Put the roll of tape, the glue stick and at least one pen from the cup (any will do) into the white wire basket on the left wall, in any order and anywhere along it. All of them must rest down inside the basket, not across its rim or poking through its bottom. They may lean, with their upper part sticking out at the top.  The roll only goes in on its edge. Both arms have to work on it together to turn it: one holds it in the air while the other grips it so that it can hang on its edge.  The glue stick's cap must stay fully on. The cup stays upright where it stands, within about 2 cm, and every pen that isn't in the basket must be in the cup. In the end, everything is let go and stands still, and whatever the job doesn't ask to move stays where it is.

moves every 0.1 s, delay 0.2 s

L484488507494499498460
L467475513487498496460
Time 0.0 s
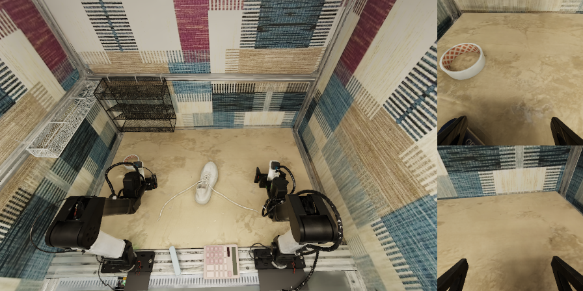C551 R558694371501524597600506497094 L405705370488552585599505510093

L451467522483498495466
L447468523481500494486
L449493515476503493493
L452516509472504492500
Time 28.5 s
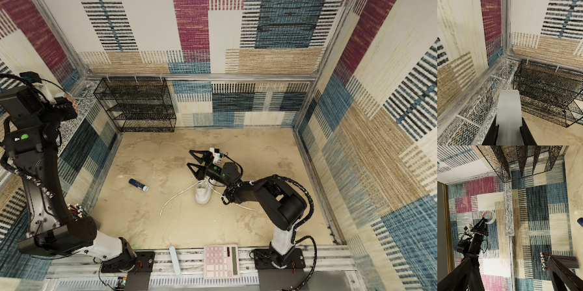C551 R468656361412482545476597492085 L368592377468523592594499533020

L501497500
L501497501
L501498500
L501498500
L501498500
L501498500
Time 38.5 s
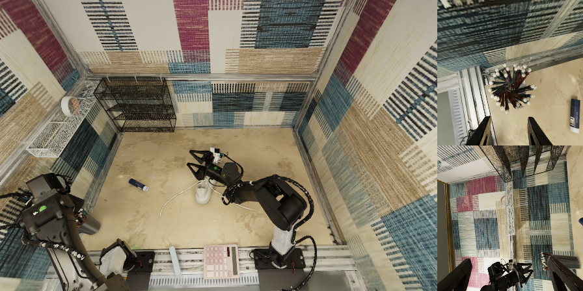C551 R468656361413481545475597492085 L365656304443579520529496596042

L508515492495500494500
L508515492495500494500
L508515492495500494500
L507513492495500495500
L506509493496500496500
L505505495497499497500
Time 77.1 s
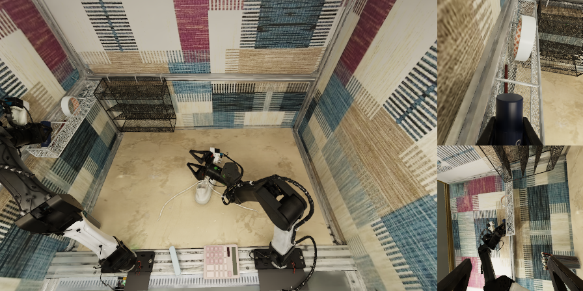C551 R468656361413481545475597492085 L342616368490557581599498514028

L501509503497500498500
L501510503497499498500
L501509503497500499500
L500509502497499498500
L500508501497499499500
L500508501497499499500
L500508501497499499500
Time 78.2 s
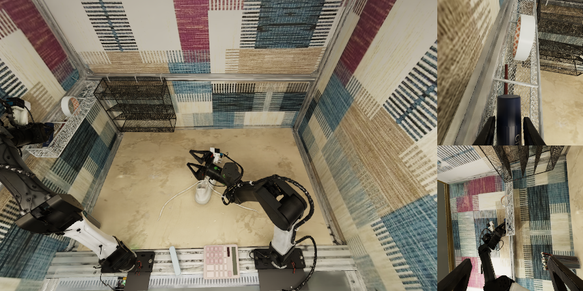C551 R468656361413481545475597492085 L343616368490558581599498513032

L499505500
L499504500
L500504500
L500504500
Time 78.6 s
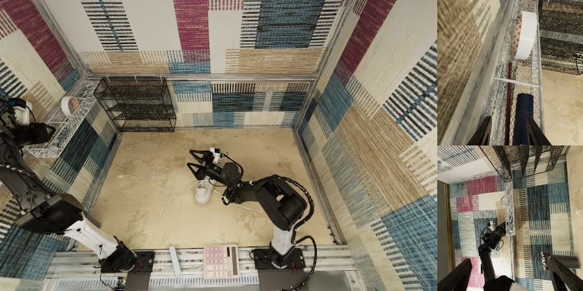C551 R468656361413481545475597492085 L343617368489559580599499514040

L502481493506499499500
L504458487513497501500
L519444478516494502500
L533436469518491503500
L545442465516490503500
L547453467513489504500
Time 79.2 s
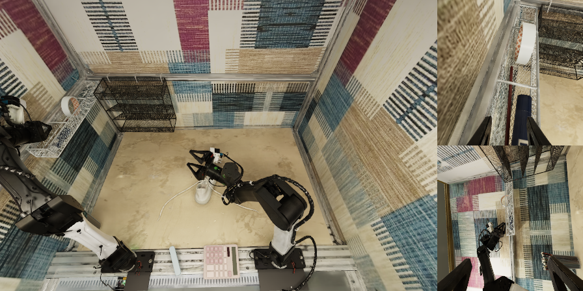C551 R468656361413481545475597492085 L343613367487556582599498517040

L534470478509490502500
L520484487505490500500
L502494495502492499500
L495500500501494498500
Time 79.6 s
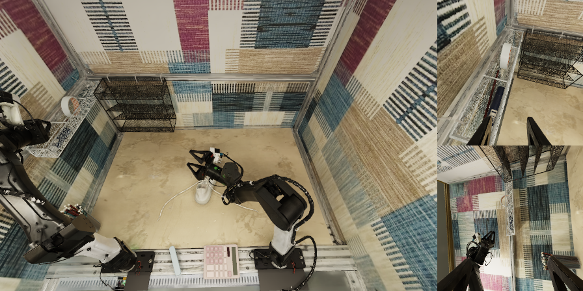C551 R468656361413481545475597492085 L360597354478543588597500524040

L494499500501495499500
L495499500502497499500
L497496501502498500500
L498496501
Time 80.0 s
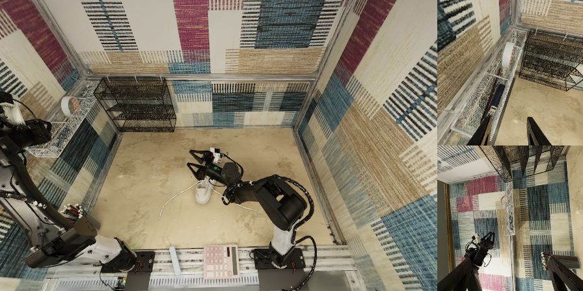C551 R468656361413481545475597492085 L361597353474544586596499529040

L499493500503498501500
L499493500503498500500
L499493500503499500500
L499493499503499501500
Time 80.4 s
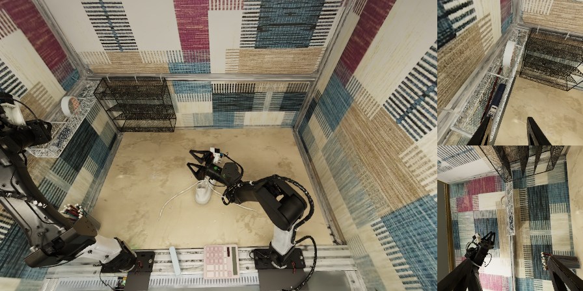C551 R468656361413481545475597492085 L360598354474544586595499530040

L500493499503499501500
L500493500
L500492499503499501500
L500491499503499501500
L500492499503499501500
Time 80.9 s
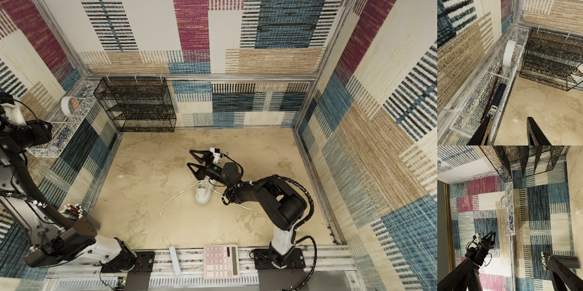C551 R468656361413481545475597492085 L360599354474545586595499530040

L500492499503499501500
L500491499503499501500
L500491499503499501500
L500491499503499501500
L500491499503499501500
L500491499503499501500
L500492499503499501500
L500492499
L500494499
L500495499
L500496499
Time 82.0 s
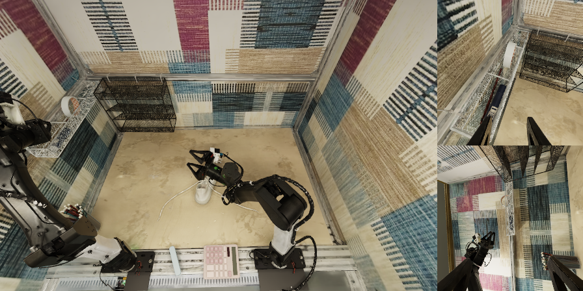C551 R468656361413481545475597492085 L360598354473544586595498530040

L500496499
L500496499
L500496499
L500496499
L500496499
L500496499
L500496499
L500497499
L500497499
L500498499
L501498499
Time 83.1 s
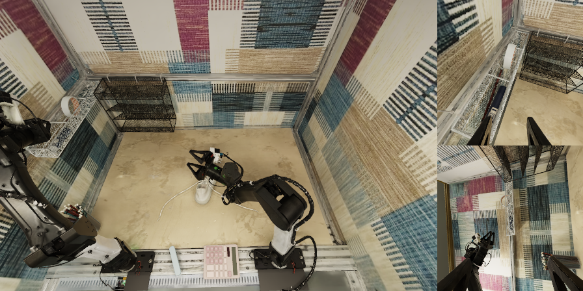C551 R468656361413481545475597492085 L360597354473543586595498531040

done
